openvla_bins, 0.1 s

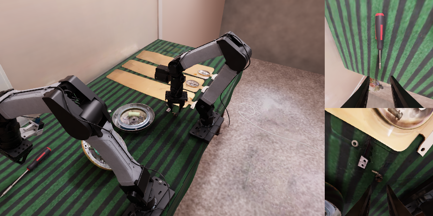R 65 8 1040, 0 78 62, 100 4 -6, 34. L -489 167 713, -28 70 65, 88 46 -12, 46. Camera 700, 0 -78 -63

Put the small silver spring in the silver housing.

126 131 132 128 128 128 92 128 128 128 128 128 128 122
